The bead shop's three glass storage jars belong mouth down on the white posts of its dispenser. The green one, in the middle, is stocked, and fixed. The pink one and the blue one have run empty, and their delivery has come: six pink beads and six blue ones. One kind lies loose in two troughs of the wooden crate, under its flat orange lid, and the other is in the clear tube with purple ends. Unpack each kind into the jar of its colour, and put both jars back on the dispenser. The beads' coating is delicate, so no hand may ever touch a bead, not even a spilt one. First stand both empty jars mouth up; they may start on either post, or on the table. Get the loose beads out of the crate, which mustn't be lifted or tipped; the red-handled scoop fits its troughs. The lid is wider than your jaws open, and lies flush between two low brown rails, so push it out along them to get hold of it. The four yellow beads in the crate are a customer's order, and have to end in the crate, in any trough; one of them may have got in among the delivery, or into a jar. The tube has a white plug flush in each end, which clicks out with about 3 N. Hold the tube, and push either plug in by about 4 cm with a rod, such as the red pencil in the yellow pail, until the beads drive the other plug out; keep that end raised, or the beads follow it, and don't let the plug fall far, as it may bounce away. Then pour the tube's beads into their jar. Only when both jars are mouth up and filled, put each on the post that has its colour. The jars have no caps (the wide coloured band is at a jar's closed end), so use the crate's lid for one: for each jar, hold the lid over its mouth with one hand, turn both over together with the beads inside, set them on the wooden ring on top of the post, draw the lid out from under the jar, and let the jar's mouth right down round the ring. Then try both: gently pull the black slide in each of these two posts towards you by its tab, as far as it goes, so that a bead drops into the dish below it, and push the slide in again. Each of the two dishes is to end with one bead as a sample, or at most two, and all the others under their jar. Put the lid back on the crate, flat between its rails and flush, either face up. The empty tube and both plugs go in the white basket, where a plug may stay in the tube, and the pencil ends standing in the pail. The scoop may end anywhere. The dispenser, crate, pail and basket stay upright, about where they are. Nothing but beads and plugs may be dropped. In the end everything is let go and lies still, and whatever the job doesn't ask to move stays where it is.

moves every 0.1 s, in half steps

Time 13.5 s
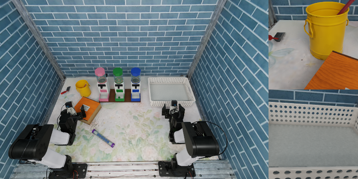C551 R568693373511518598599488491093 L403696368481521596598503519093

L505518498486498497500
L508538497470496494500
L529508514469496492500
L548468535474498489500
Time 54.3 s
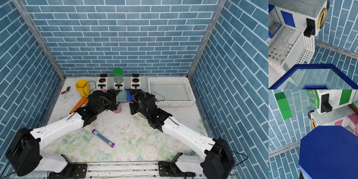C551 R497656361447535577501591459092 L481664369555536575501409542066

R546512441502496479500 L505498498510506513490
R537518450502496479500 L505498498511508515490
R540516466507494473500 L512506498516512524490
R541526478510492465500 L516514498519516532490
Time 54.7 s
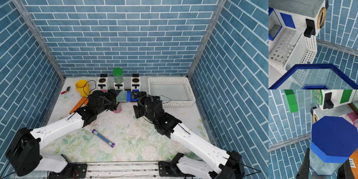C551 R502652354446534577507593464092 L481664369555536575508408538066

R548542487514490454500 L523522496524522538490
R552544493516490450500 L529532497526524543490
R553544502517488448500 L534540496525526545490
R549542503517488448500 L534544496526528547490
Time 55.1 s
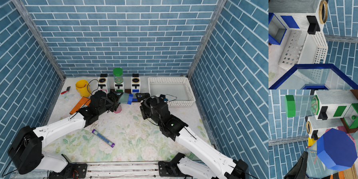C551 R510653353450536579526593473092 L484668368556538573528408526066

R546540504513488451500 L534540496527528545490
R542538502511490457500 L534538496529528546490
R534534501507492466500 L536536497529530544490
R524532499504494474500 L536536497529530544490
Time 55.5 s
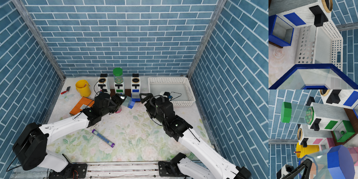C551 R516653354454538580540589481092 L487672368557541571547412513066

R513532499500496483500 L533536498529530544490
R506532500499496487500 L536534497529530544490
R504532500497498490500 L538532496532532543490
R504528502497498492500 L538530498532532543490
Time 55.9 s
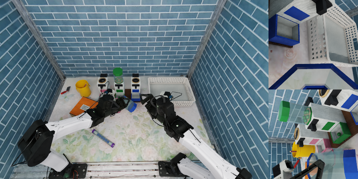C551 R518654354454539580545588483092 L491679366558545568566425494066

R504526502496500494500 L537526500533532541490
R504524502496500494500 L537526500533532541490
R502522501496500494500 L539522501534532540490
R502516501 L540520501534534540490
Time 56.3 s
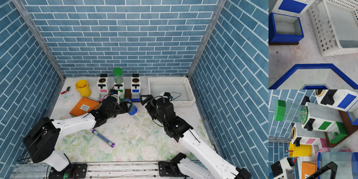C551 R518656354455540580547587483092 L493684365558548565576439478066

R501510503 L542518504534534538490
R501508503 L542516504534534538490
R499506502 L544516503534534538490
L545516501532536537490
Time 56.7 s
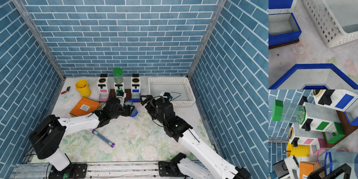C551 R518657354455541579548586482092 L497689365559551563581457459066

L542518502533536535490
L540520501533536535490
L540522501533536535490
L545520501533536535490
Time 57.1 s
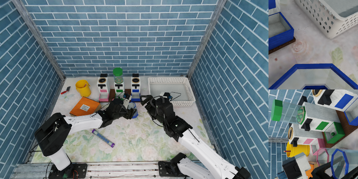C551 R518657354455542579548586482092 L501694364559554560578480441066

L546516504532534528490
L546516504530530523490
L537520504524522516490
L531522504517516511490
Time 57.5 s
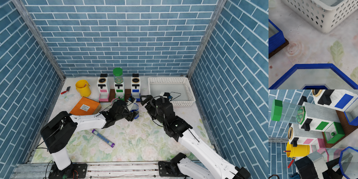C551 R518657354455542579548586482092 L504698364560555558572495430066

L526520504511512509490
L522518505509510506490
L519516501507508505490
L519516501505506504490
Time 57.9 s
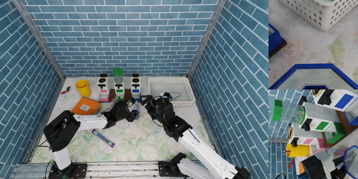C551 R518657354455542579548586482092 L505700364560555558570499429066

L515520500503506503490
L514526497502506505490
L512526496502506505490
L512522496500506504490
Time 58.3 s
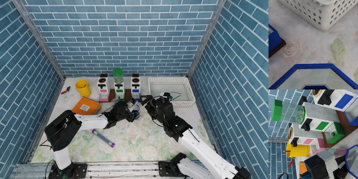C551 R518657354455542579548586482092 L505701364560555558570499428066

L512520496501504503490
L510520496500504504490
L510520496500504504490
L510520496500504504490
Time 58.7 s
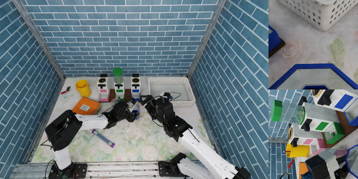C551 R518657354456542579548586482092 L506702364561555558569499428066

L509518495
L507508499
hold
hold
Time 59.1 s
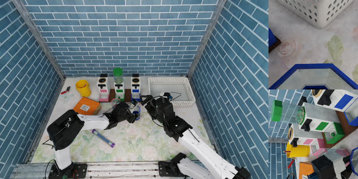C551 R518657354456542579548586482092 L507703364561555557568500427066

hold
hold
L499500502500500500527
L500500500500500500527
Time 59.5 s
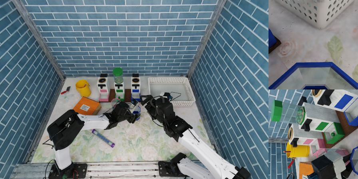C551 R518657354456542579548586482092 L507703364561554557568501427080

L500502500499500502522
L498506499
L496508498
L495512496
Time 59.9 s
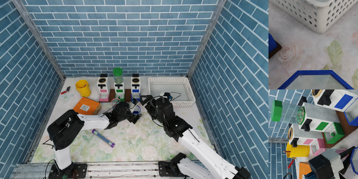C551 R518657354456542579548586482092 L508702364562553558568501427091

L493512495
L483510484493500506500
L473508476493500508500
L454496460493502512500
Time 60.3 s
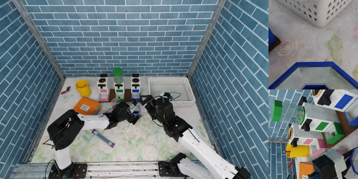C551 R518657354456542579548586482092 L506704363560557556568501427091

L435480443494504515500
L441466450497504512500
R495506496500496496500 L438450466503504514496
R492512493500492489500 L431450478505504519500
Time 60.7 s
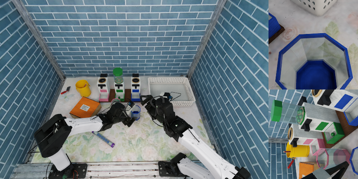C551 R518658354456542579548586482092 L499698357558560555566505425089

R491514490499490487500 L430466480504504523500
R482518486499484482496 L422468501505502526492
R472520480500480478500 L416474515505500530492
R464520477501476477500 L413472529504498532495
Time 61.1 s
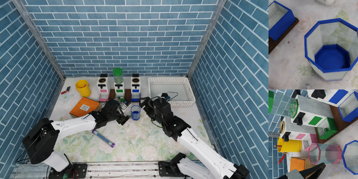C551 R516662352455547576556581483089 L489694358551566555564514424081

R462516476501474477495 L414462536507498531491
R463512479502474475495 L413458538508498529491
R462508478503474476500 L409462538507498531495
R469494485505480483500 L433474522504500523500
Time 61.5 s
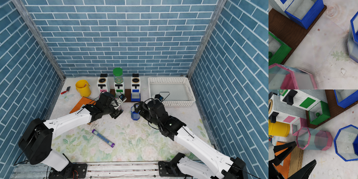C551 R510667348452555568567573489084 L477690365540571558562526426072

R471492486506480485495 L433474522504500523492
R471494486507480483495 L427474524501500524492
R462498482506474481500 L415468534501500529495
R471492486506480485500 L434472525502498520500
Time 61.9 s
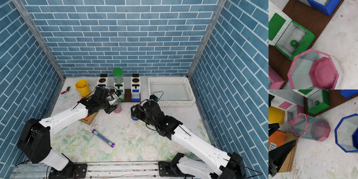C551 R506670346450559563574567495080 L467686371532574560560534427065

R470492488506480485500 L435484521497500523491
R467494485507478483500 L427494520494502526492
R460500482506474481500 L416486531492500529500
R470494488506480485500 L433492522494500521500
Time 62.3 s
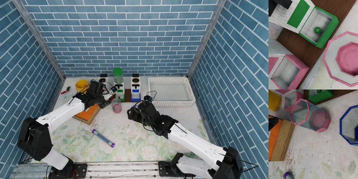C551 R501672343449564558580560503080 L457682377523577560556540427057

R473496487506480485491 L437496517490502524492
R469496485508478486491 L430500517488504525492
R460500482508474481500 L417494529486502529500
R458504481506472479500 L405492531486502529500
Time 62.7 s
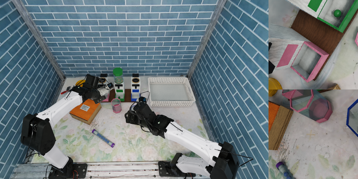C551 R497675340449568553584553512071 L447680383514581557551544426050

R458502481506470479500 L407492527482504529500
R460502482508470480500 L411496522480506528500
R461504480508470481492 L413494523479506526500
R460504477506470481492 L414496521479504524500
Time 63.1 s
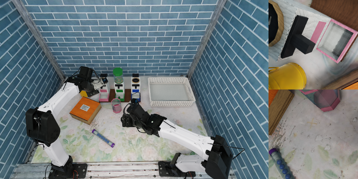C551 R492678338450572547586545523068 L436677390506584554545546423050

R459504479506470481495 L416494522480504522500
R469496485505478487500 L439500507482504517500
R470500483506478485495 L441498508483504515500
R466504482507476483500 L436496513483504515500
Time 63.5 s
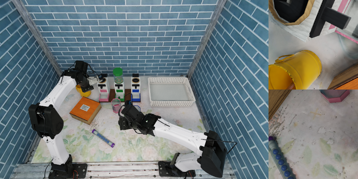C551 R488681335451577542587537533061 L426675396499587549539546420050

R461506480506472481500 L429490527483502515500
R454514475505466478500 L430492528487500512500
R451516471506462474500 L440496519487500510500
R444520467507458473500 L464504498487500505500
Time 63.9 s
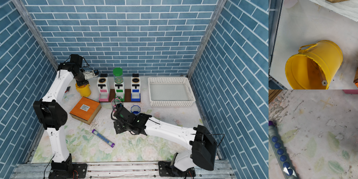C551 R480686330455582535584525549059 L415671406494587548536547419050

R443522464506456470500 L479506487488500504500
R447524466506456470500 L489510478488500502500
R449524466506454470500 L492510484491498501500
R452526465506456470500 L493508486493498501500
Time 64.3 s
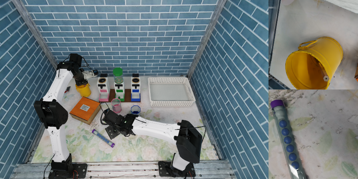C551 R471690326460587528576514564059 L415671405493588546535546418050

R455524467505460472500 L492508488494498500500
R466516473505468478500 L493506491
R472512478503474482500 L494506493
R476508484503478486500 L495504496
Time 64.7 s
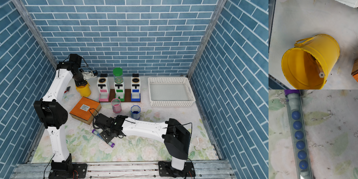C551 R465695322466591523565505576059 L414672404493589544535544417050

R476506486503480488500
R478506485502482490500
R482504486501484492500
R486500488500488494500
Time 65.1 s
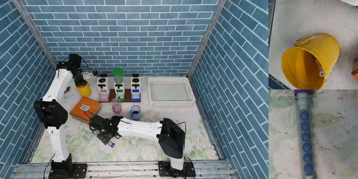C551 R461696320468592521559502581059 L413672404493590544535544417050

R485500490500490494500
R483500489500490494500
R479502487500490494500
R486502488500490496500
